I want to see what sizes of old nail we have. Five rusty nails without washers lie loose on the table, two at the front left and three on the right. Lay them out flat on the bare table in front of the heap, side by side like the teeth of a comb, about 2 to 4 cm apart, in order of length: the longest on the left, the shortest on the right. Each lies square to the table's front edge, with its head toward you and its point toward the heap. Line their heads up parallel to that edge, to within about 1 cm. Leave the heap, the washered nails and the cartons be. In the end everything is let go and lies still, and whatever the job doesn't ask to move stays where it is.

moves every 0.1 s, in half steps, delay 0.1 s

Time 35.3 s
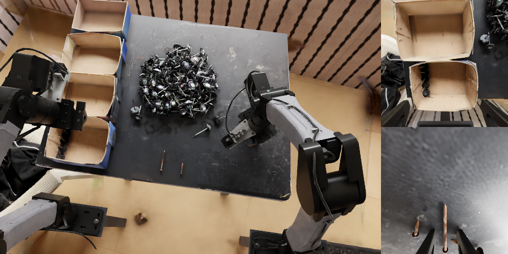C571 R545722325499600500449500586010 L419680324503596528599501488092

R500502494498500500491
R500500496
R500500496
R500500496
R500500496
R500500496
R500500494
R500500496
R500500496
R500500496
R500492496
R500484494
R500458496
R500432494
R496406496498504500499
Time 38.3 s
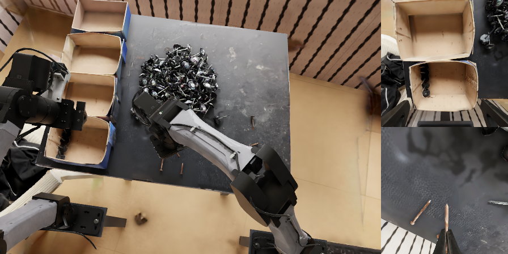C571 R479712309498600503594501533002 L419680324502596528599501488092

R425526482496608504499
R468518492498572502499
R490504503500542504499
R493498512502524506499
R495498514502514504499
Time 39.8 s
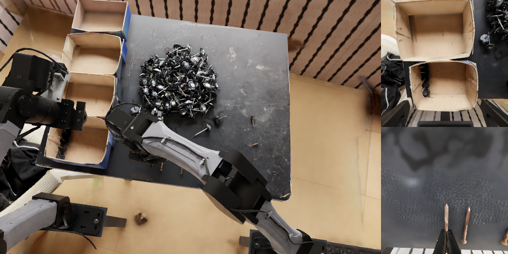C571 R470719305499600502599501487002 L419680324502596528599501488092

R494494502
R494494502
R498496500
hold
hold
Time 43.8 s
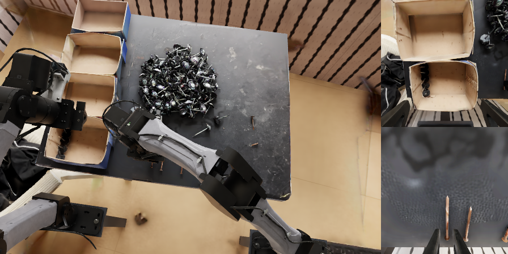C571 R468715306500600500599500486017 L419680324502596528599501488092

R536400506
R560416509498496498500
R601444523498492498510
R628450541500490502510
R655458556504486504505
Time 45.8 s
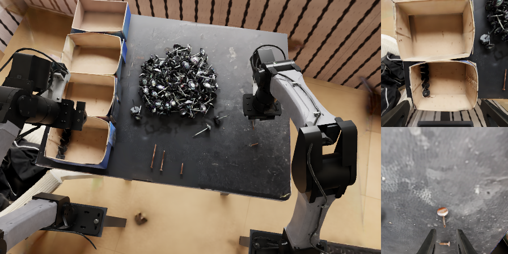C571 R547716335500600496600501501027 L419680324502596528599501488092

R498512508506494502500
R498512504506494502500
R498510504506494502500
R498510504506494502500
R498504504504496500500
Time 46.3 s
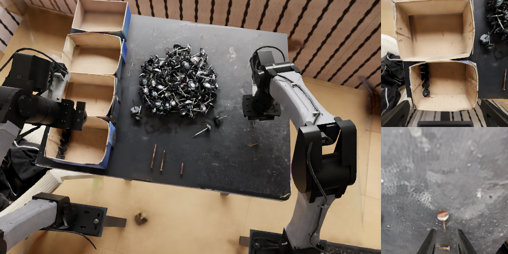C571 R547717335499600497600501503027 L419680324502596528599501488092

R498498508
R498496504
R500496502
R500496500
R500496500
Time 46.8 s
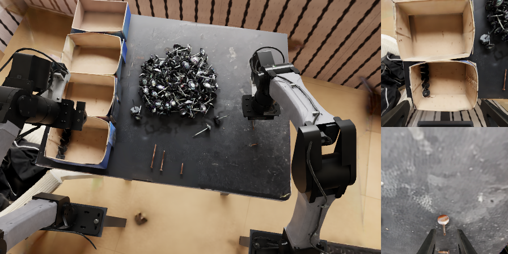C571 R547718336499600499600501504027 L419680324502596528599501488092

R500496500
R500496500
R500496500
R500496500
R502496500
R502496500
hold
R500496500
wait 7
R498502498
R496506496498498500500
R494514492496496500500
R493522488494494500500
R493528486492494500500
R493532486492496500500
R495534484490496499500
R495536484490496499500
R495536484490496499500
R495536484490496499500
R495536484490496499500
R495536484490496499500
R497530486492496500500
R496518492
R498506502
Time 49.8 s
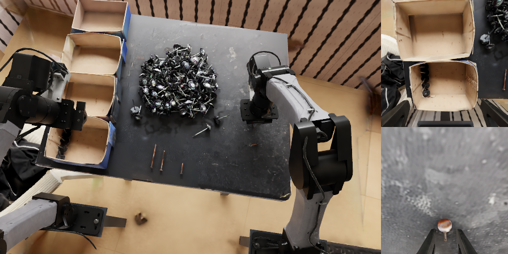C571 R547722333500600493600500506027 L419680324502596528599501488092

R498500506
R498500506
R498502506502500500474
R498502506502500500474
R500500504502500500490
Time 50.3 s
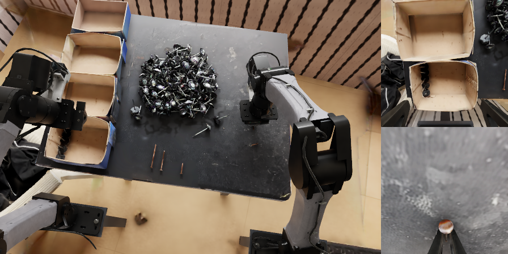C571 R546722333500600493600500507002 L419680324502596528599501488092

R500502504
R500502504
R500502504
R500502504
R500500504
R500500504
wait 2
R500492502
R500484502
R500460502
R500436504
R500410502
R498394496500498500499
R487402479498480500499
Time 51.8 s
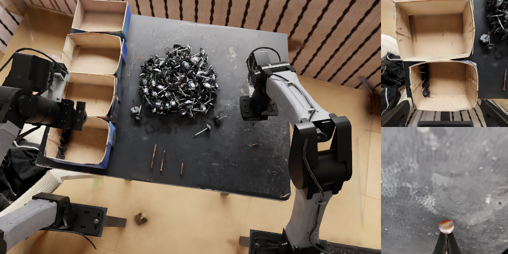C571 R546717336500600495600501507002 L419680324502596528599501488092

R476410467498462498499
R452426452498430498499
R437438447498408498499
R423448440500382498499
R417456432500364498499
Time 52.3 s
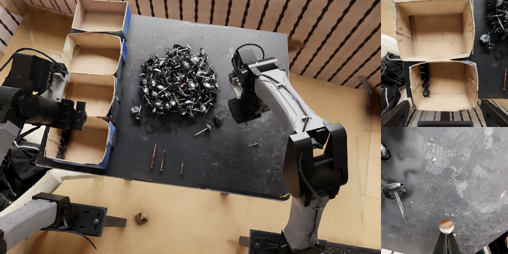C571 R534710331503600495588500547002 L419680324502596528599501488092

R416462428500354496499
R415464434502350498499
R413466442504348498499
R413466448506348500499
R410468449506346502499
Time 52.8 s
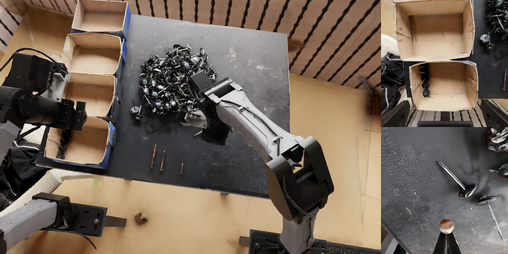C571 R514710317508600498512501599002 L419680324502596528599501488092

R410470449506346502499
R408476449506346504499
R406484449506346504499
R412494454504356504499
R420506458504364504499
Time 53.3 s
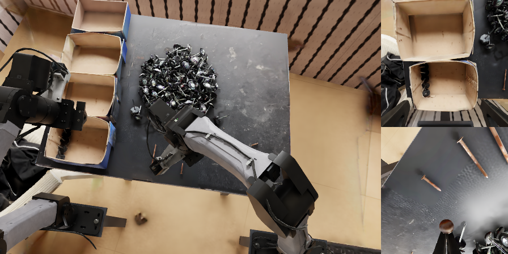C571 R493710307503600506425498566002 L419680324502596528599501488092

R438516467502390502499
R453528474500410500499
R475532483498440498499
R489530487496462498499
R497520490496480500499
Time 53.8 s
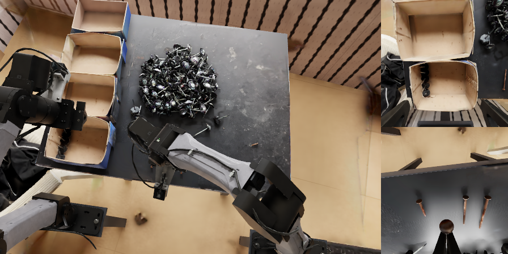C571 R483716303499600510402497519002 L419680324502596528599501488092

R499514490496490500499
R501508488496494500499
R501504488496496500499
R505502488494496500499
R505500488494498500499
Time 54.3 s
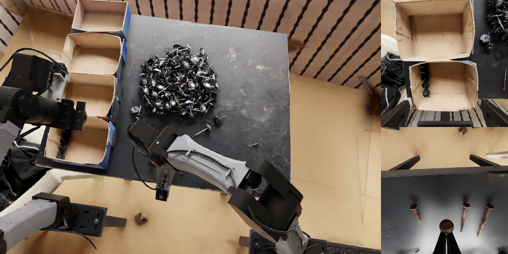C571 R482718303498599511401496515002 L419680324502596528599501488092

R507498488494498498499
R507498488494498498499
R507498488494498498499
R507498488494500498499
R507498488494500498499
R506498490
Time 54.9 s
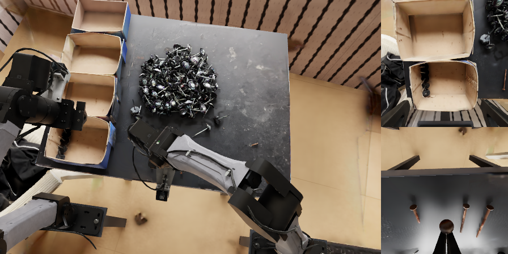C571 R482718303498599510401496515002 L419680324502596528599501488092

R504498492
R502498496
hold
hold
hold
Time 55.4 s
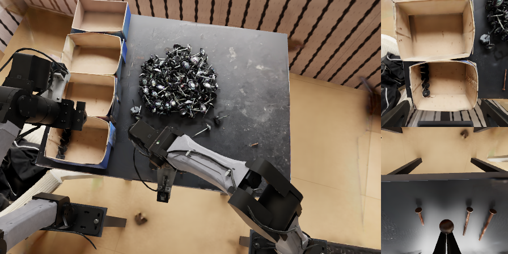C571 R483718302499600508401498515002 L419680324502596528599501488092

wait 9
R498502500
R498506500498500500499
R500514500
R500520498496500496499
R502522498
R502526498496500494499
R502522498
R500518498
R500514500
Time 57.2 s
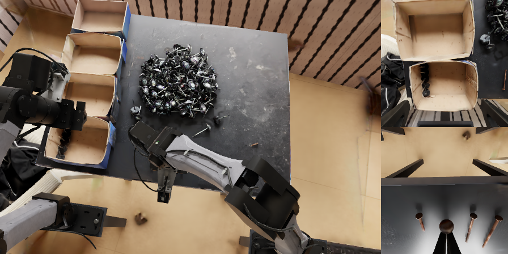C571 R484720301500600507401500515002 L419680324502596528599501488092

R500512500
R500512500
R500512500
R500512500
R498510500
R498506500
R496502502
R496498502
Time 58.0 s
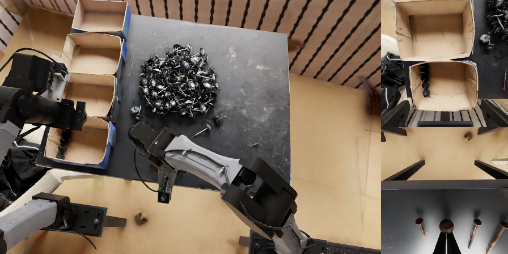C571 R484722301502600506401501515002 L419680324502596528599501488092

R496498502
R496498504
R498498504
R498498504
R498498504
R498498504
R498498504
R498498504
hold
hold
R500500502500500500516
R498500502500500500516
R500500502500500500512
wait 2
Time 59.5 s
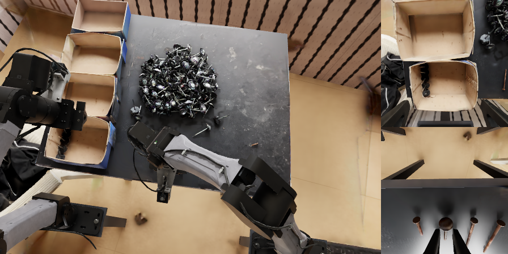C571 R483721301501600506401500514017 L419680324502596528599501488092

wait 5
R502494498
R502486498
R502464498
R502444498
R506422498
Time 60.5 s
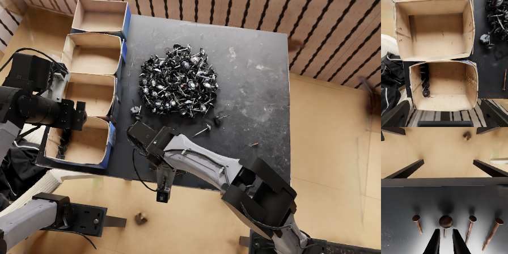C571 R482719302501600506401500514017 L419680324502596528599501488092

R512410495498502498500
R536416498498514500500
R558422501498526502500
R598442511496548504510
R629464519494566504510
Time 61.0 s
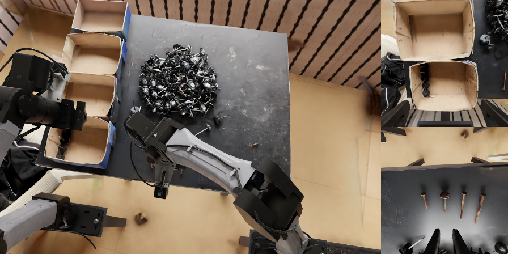C571 R486708304500600507403498523022 L419680324502596528599501488092

R663484524492586504505
R671490531494598508500
R670496537499606512500
R664502542505608516500
R644512541507600516500
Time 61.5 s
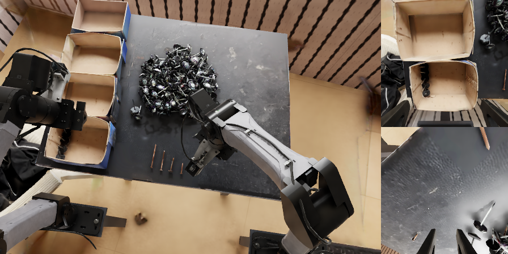C571 R524709312503600501435501576027 L419680324502596528599501488092

R626520538509590514500
R588522533509570514500
R565522525509554512500
R529516517509534510500
R509516510508520508500
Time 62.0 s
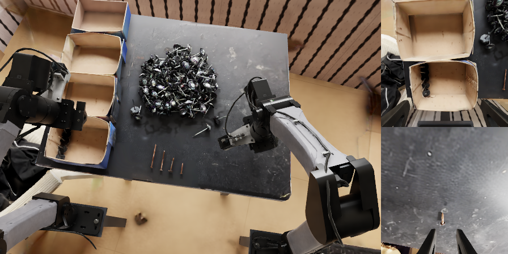C571 R546715318500600503476497597027 L419680324502596528599501488092

R496514502506510508500
R494514498504506506500
R494512496502504506500
R496508496502504504500
R496506494500504504500
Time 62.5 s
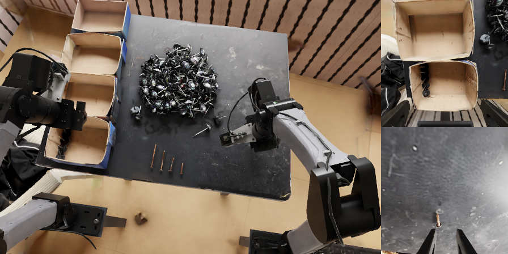C571 R546716319499600506479494597027 L419680324502596528599501488092

R496508492
R497506490
R497506490
R496506492
R496502498
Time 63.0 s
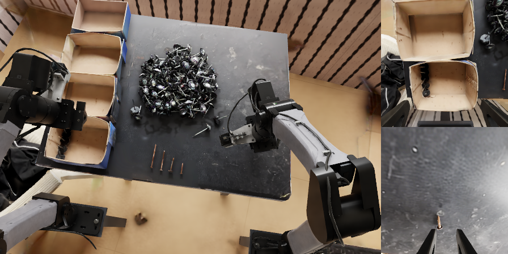C571 R546717318498600505480495598027 L419680324502596528599501488092

R498498500
hold
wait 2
R502502498500496500500
R504508496498492500500
R506514494496488498500
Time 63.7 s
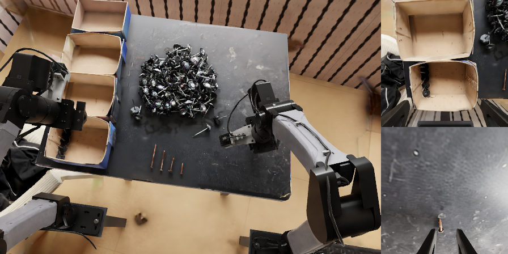C571 R545718318497600505480495598027 L419680324502596528599501488092

R508520492494484498500
R508524492492486498500
R508528490490490497500
R506524492490492497500
R504520492492494498500
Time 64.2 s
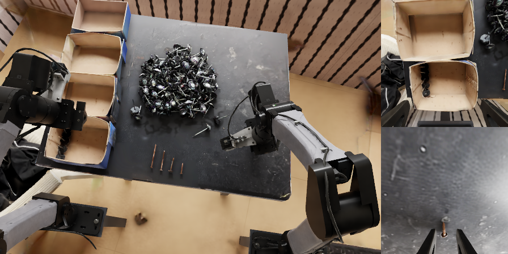C571 R546721317498600502476498597027 L419680324502596528599501488092

R504514494494494498500
R504510496496494498500
R504510496496494498500
R504510496496496498500
R504510496496496498500
R504508496
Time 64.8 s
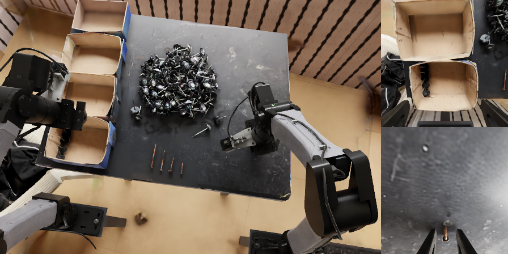C571 R546722316498600500475499597027 L419680324502596528599501488092

R502504498
hold
hold
R502502498498500500473
R502500498498500500473
